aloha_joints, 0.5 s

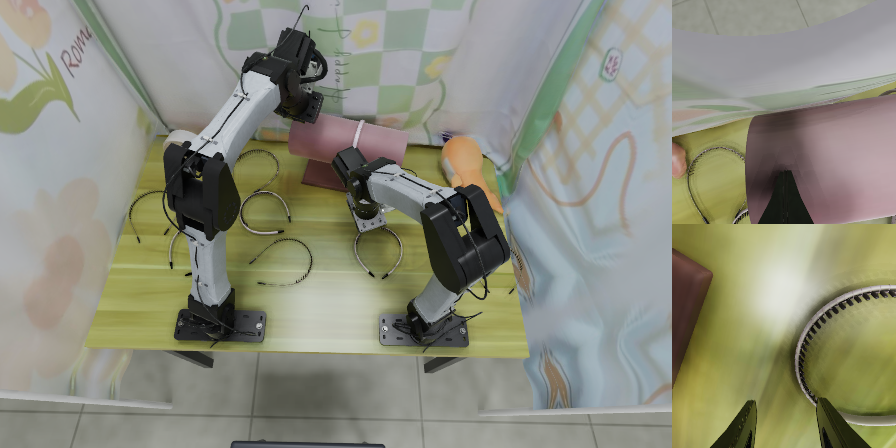R joints 32 92 56 -48 9 101, 260 -100 56, 18 -8 -98, -93 -35 -14, 42. L joints -21 113 113 -59 -1 -1, 457 51 214, 47 -17 -87, -35 -94 0, 0. Camera -185 -21 885, 46 0 -89, 2 -100 2
[-0.374, 1.980, 1.964, -1.036, -0.010, -0.011, 0.00, 0.557, 1.606, 0.983, -0.838, 0.161, 1.771, 0.45]

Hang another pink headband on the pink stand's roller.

[-0.379, 2.014, 1.934, -1.057, -0.006, -0.006, 0.00, 0.504, 1.743, 1.006, -0.844, 0.163, 1.761, 0.45]
